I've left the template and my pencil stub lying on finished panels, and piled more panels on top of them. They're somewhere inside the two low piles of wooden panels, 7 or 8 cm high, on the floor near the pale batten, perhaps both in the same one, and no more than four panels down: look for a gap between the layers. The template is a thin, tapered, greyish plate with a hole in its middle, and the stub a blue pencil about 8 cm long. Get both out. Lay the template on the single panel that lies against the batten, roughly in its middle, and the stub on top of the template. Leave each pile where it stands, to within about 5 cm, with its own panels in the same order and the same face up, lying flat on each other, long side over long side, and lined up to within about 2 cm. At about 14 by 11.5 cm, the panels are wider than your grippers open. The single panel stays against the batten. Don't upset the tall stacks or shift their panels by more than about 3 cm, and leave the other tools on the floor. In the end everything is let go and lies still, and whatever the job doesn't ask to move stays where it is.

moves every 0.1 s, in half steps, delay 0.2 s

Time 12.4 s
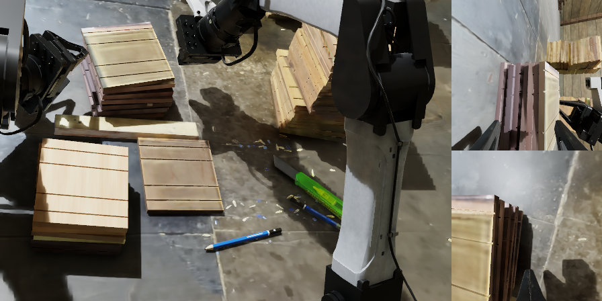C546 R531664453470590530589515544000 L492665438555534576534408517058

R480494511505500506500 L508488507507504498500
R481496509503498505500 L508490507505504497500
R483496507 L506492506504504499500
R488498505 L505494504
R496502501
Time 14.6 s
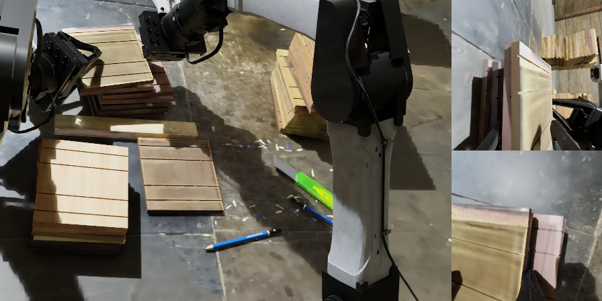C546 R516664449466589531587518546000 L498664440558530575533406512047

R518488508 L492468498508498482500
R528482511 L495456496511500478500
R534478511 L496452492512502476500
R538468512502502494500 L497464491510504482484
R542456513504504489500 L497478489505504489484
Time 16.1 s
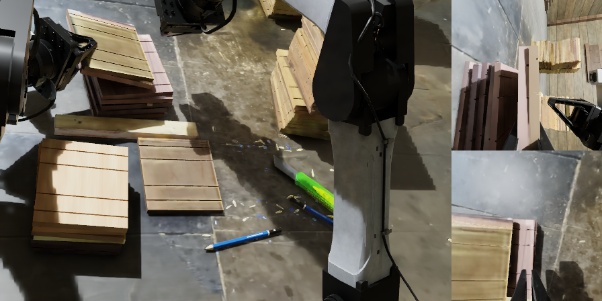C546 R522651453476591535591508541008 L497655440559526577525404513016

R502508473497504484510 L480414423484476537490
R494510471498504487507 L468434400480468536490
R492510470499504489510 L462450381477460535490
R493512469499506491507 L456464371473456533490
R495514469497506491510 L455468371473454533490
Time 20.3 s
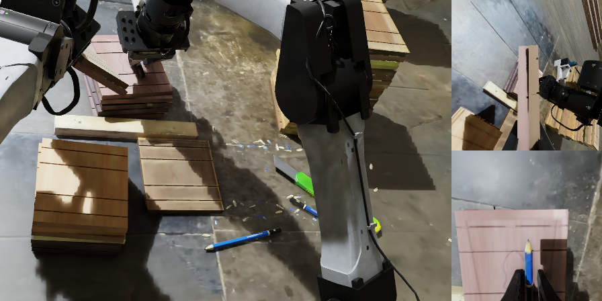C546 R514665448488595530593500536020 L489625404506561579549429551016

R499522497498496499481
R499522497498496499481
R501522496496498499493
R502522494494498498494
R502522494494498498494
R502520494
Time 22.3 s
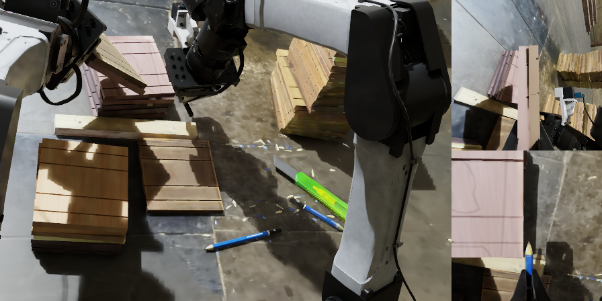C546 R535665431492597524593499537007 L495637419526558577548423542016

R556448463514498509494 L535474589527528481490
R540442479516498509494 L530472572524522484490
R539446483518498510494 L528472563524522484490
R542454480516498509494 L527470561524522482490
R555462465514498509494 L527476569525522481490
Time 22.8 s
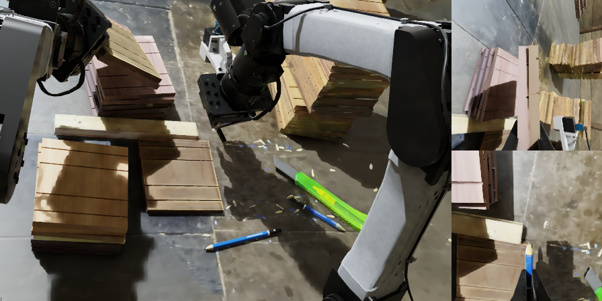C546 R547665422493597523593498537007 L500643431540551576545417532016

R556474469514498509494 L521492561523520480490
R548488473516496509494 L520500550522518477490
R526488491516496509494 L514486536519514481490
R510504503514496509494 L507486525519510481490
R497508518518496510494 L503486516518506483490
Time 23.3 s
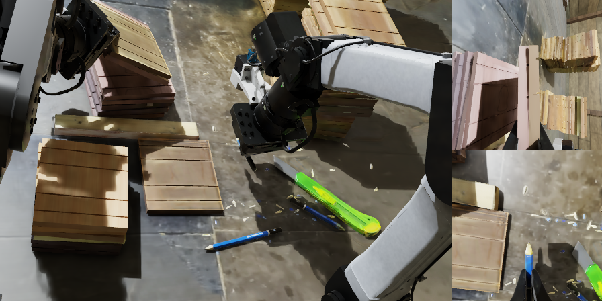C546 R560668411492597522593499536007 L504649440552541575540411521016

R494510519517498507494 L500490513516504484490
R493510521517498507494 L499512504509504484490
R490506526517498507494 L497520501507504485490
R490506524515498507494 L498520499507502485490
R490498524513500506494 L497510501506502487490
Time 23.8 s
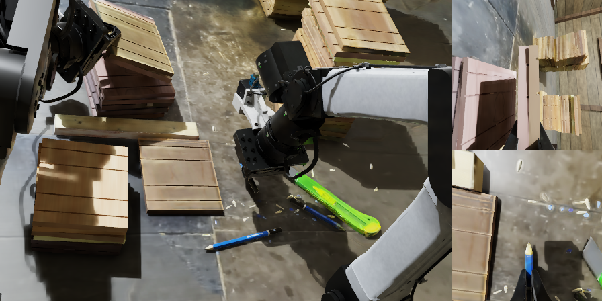C546 R563676409491597523593500537007 L504651442557532576534407513016

R490490526513500506494 L499504502506502487490
R490488526513500506494 L497500503506502487490
R492492520509500505494 L496504501505502489490
R493494515507500504494 L496510499504502489490
R495498511505500504494 L496512499503502490490
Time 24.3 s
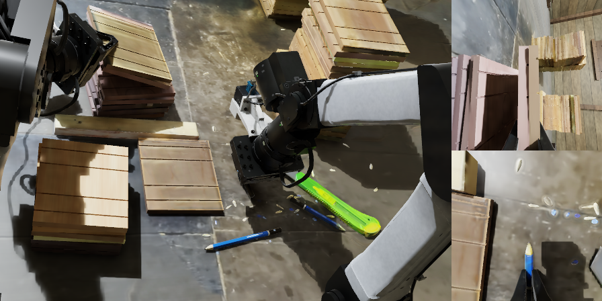C546 R562680410490596527593499537007 L504655442558527577529405511016

R498500508 L498510499503502490490
R498500508 L498504499502502492490
R498500506 L498498499502502492490
L498496499502502494490
L498496499500502494490
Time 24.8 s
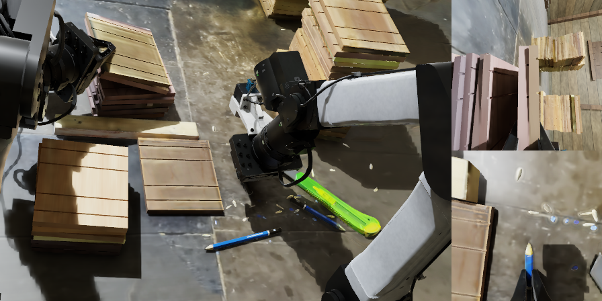C546 R562680411489595528593500537007 L504658442559524577527404510016

L498500499499502496490
L498502499497502495490
hold
hold
hold
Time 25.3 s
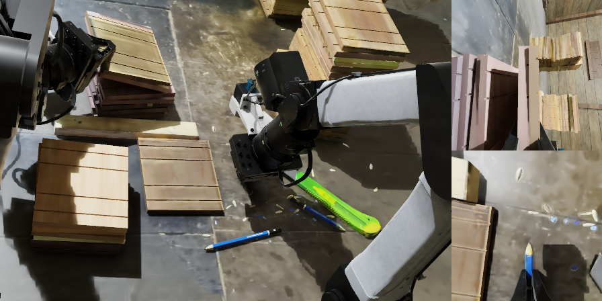C546 R562680411489595528593500537007 L504657442559523577525404509016

hold
hold
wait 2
R499500504502500501514 L499512497506496494490
R499500504502500501507 L497526495512492489490
R499500502502500501517 L500528494505492497514
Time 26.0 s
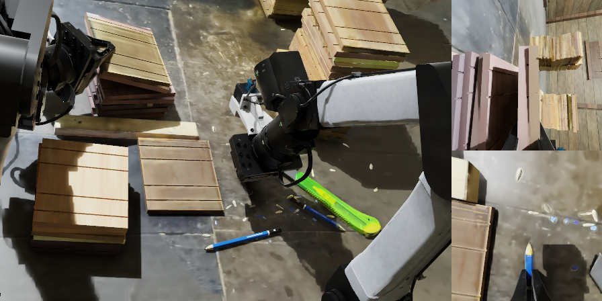C546 R562680411489595529593500537008 L504657442560522577524403510016

R498500499499500502510 L501520496498492508505
R497474501499500502507 L503512499488492519521
R494448500 L500512500483492528513
R485428514499498504500 L502502501482494538519
R472408535502498507500 L502510501476494545511
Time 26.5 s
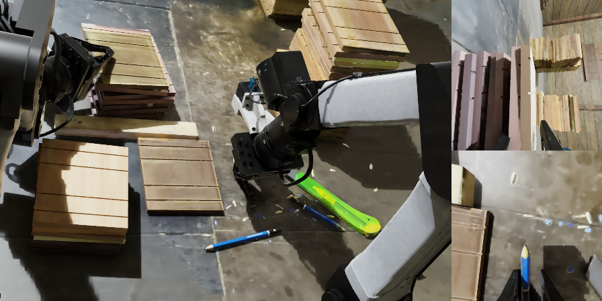C546 R563680412489595529593499536026 L504661441559520578523403508032

R447398576510496516492 L495510496474494549510
R430404596511496520492 L488514490472494550505
R417420606508496521488 L469512480476496543500
R412428609507496523492 L455512471479496535500
R407426609509494526492 L451514468485500522506
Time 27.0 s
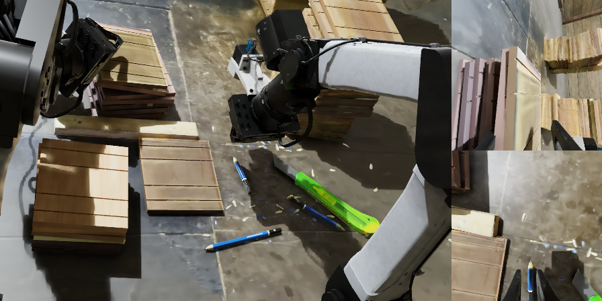C546 R556669423484594529593503538017 L504659443551539577543411516051

R405422611510496528500 L448514471488502511505
R413434598507496523494 L463516478494510498511
R417448583506498521500 L483520480495518488508
R430472562504498514500 L501528484498524480513
R438486550503500511500 L510540487498526474509
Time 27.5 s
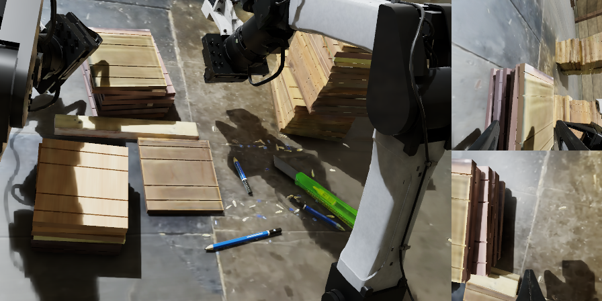C546 R541663446473591532590513541000 L495660441548546575549415520062

R450500533503500509500 L511544491498526472513
R459506519506502508500 L510532495499526468509
R463504511508502509500 L509512497501518477505
R463504511510502509500 L509500497500512485500
R471494514510502507500 L512496495498508493500
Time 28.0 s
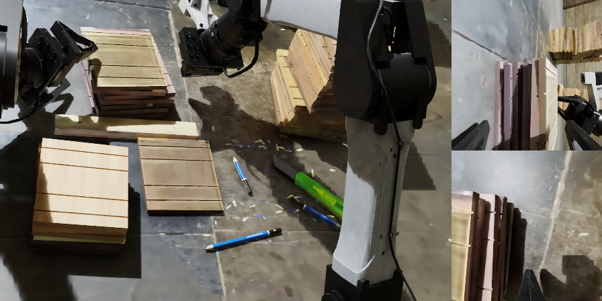C546 R533670452470591529590516541000 L494667440564536568538408513080

R476484516508502507500 L510502495497506497500
R482470517510502507500 L506508495494502498500
R484464518510502507500 L504512493492502498500
R484464516508502507500 L504512495492500500500
R486466512508502507500 L504512495492500500500
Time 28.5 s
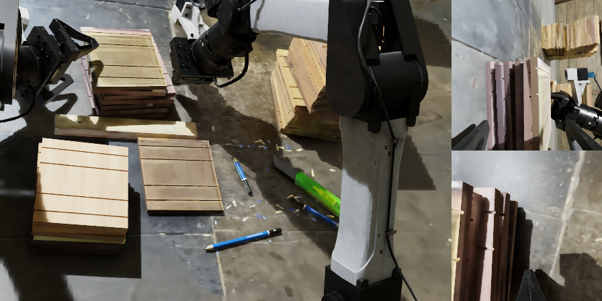C546 R531675451470591529589516542000 L495665440568531567534406509081

R486466512507502504500 L503512497494500500500
R488466513507500504500 L503508499
R490468512507500504500 L501506498
R495474509505500504500 L500504500
R499482504
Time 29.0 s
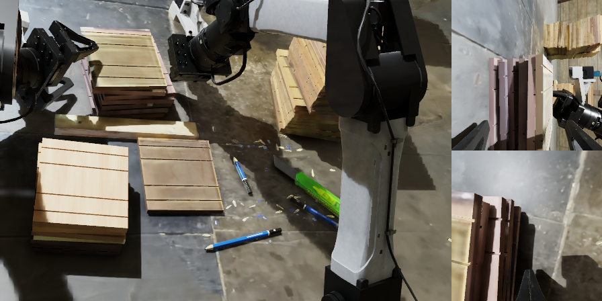C546 R530673452469590531589517541000 L495666439568533566534407511081

R499482504
R499482504
R499486502
R500492500
hold
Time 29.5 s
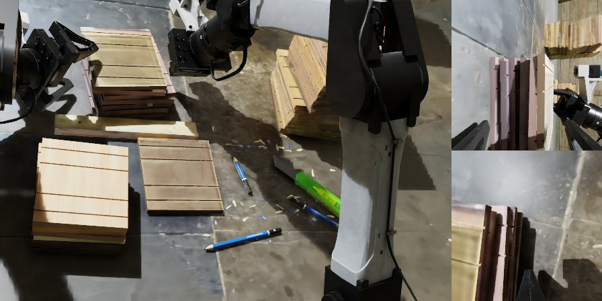C546 R529671453468589533589517541000 L495666439568533565534407512081

R503504497
R503506497
R503506497
R503506499
R503504499
R503504499
R501504498
R501504498
hold
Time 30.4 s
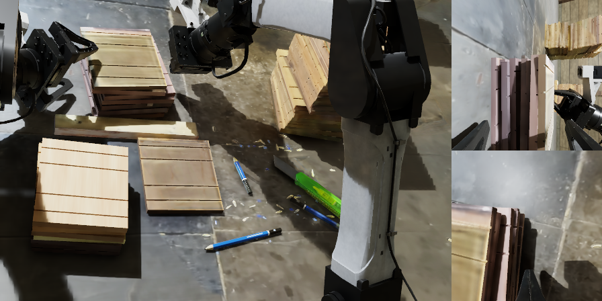C546 R529670453467589533589518542000 L495666439568533566534407512081

R491504495 L510502503500500500495
R478504491 L519504506500500500495
R470502489 L524506510500500500493
R462502486 L526504510
R464502489 L518498510
R467502492 L510494509
R463504491 L504492508
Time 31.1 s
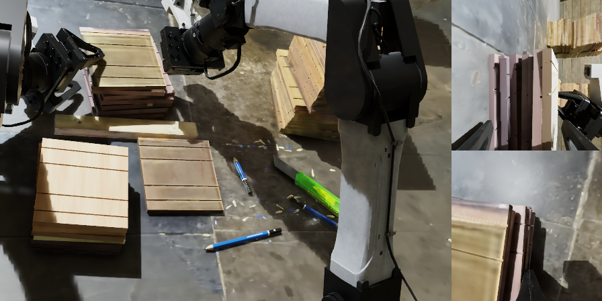C546 R525670451467589532589518542000 L498668440568534565535407512073

R461506490 L503494505
R460508487 L503494503
R462510488 L503496503
R471514491 L502492501500500492488
R480516496 L498488499503500490488
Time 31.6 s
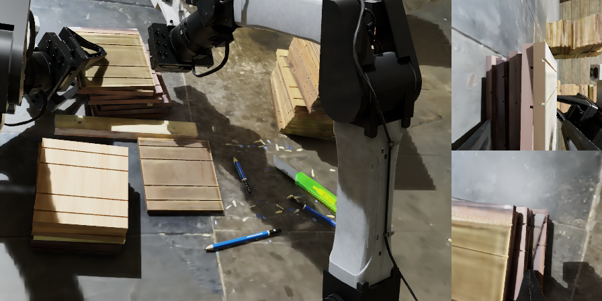C546 R520668450467588533589518542000 L499668440567534566535407512073

R496512501 L497476497505500485488
R506508506 L495468494506502481494
R516502509 L497462489507504477492
R522498511 L495458484508506475494
R527486513500502494500 L498462487508506480483
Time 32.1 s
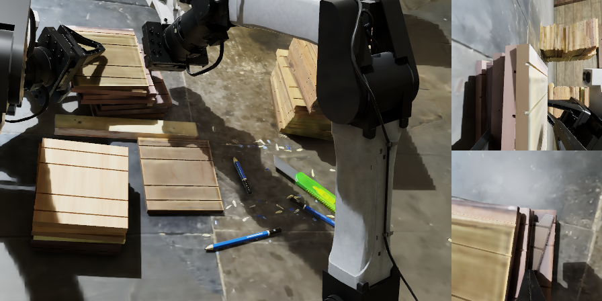C546 R519668449467588533589518542000 L499665442568529567529405511055

R529474513502504488500 L499470489509506486486
R530462511503504484500 L499482489507506492479
R532456512504504480500 L502488488506506495486
R533464508502504480500 L500490487505506497480
R534470506502506482500 L502488488504506499480
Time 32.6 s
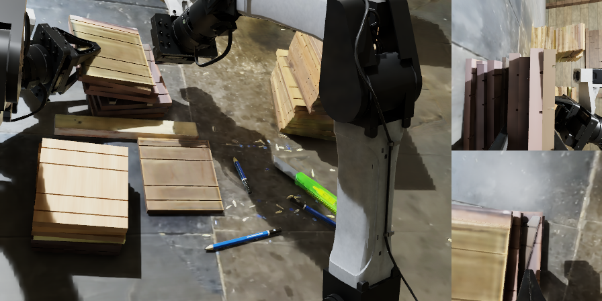C546 R522664451470589533590516540000 L498662442570522568521403509033

R529482503501504484514 L504472489501506504476
R523490501500504485507 L505454489498506512476
R518488502501506484511 L508426488493504521474
R514486502503506482505 L508400488491502529490
R508488500503506484514 L503386471492494533490
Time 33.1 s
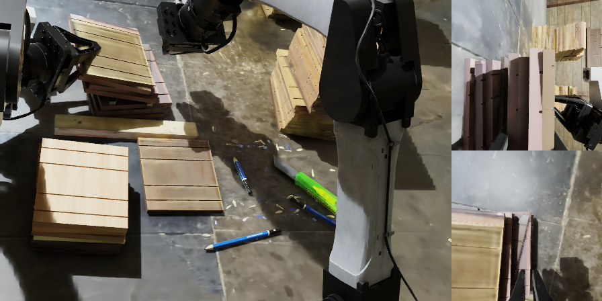C546 R525659451477591534592509537009 L498661441570524567523403511033

R502500492501506484509 L497378457495490536490
R493508483498504487514 L483386426495480536490
R487512481499504489509 L471400405493472536490
R485514481499504491513 L462418386489466534490
R485514481500504494509 L459432376485464533490
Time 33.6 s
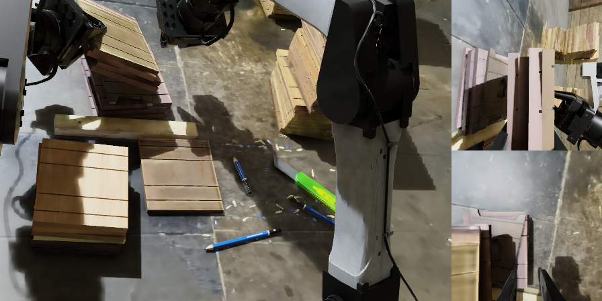C546 R525655451483592535593503536029 L498645434558544568540411524033

R486516479500504494514 L457438377485462533490
R486516479500504494509 L456440379486460531490
R486520479500504494508 L460452400488466526490
R483520480500504494500 L464462420490470520490
R482526484499504496500 L473480452494480513490
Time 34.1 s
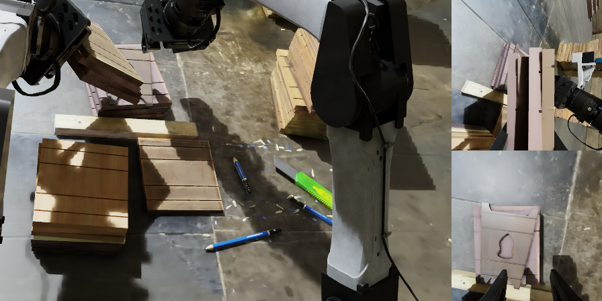C546 R520656447484592535593502536049 L492633413531561573550424542033

R481528488501504496500 L483484474500488508490
R490528493502504494500 L490476491507494504490
R497528497502504494500 L497466497512496502490
R502526501500504494500 L500462500515498500490
R505524504500504494500 L499460502515498498490
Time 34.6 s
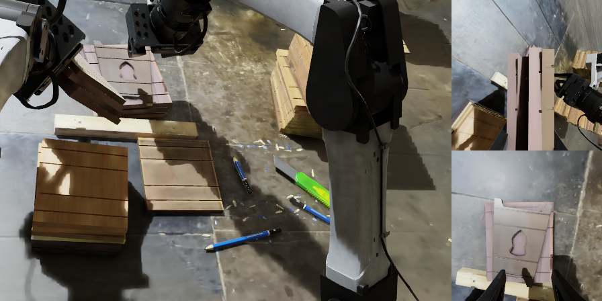C546 R516657444484592535593503536051 L488634404519570569551433554033

R506524502500504494500 L499464502513500498490
R506524502500504494500 L499474504511500499490
R504524501500502494500 L500484506507500498490
R502522501 L502490507
R501520498 L502492507
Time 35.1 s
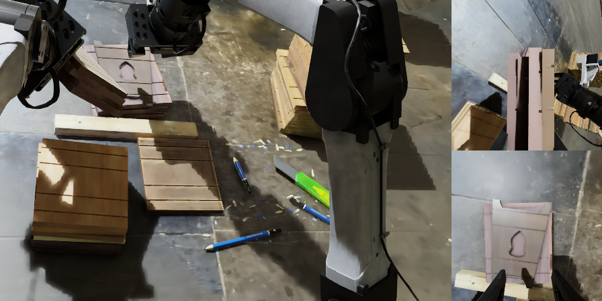C546 R517657444485592536594502535051 L488630404518567572551431551033

R501514498 L503494505
R501506498 L501496503
hold
hold
hold
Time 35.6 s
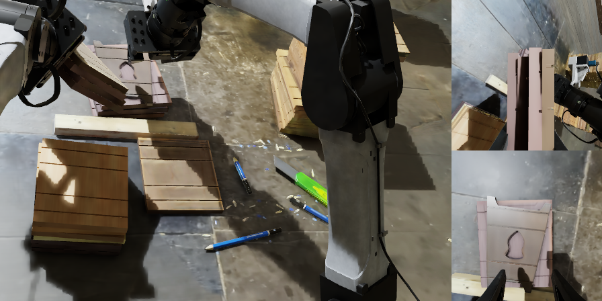C546 R517660444487593536594500535051 L488629404518566573551430550033

hold
hold
hold
hold
R501518511496510501500
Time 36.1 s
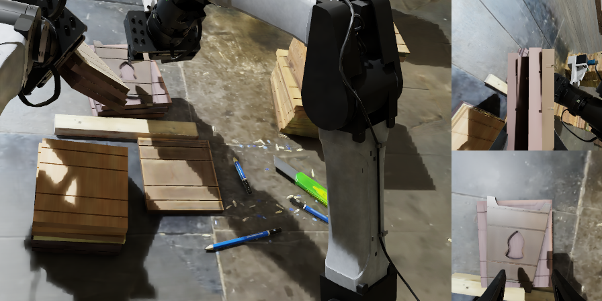C546 R517660444487593536594500535051 L488629404519565573550429550033

R504538520490518499500
R504548526488522498494
R509548524489522496494
R512534514492518498500
R513522512496514499500
R512518510500508500500
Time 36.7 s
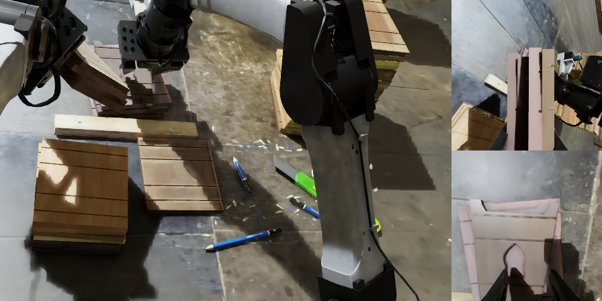C546 R516669446491595531596500528046 L488629404519565573550429550033

R509522511502506501500
R512522510500506500483
R512522508498504499483
R511522504498504499491
R511522499
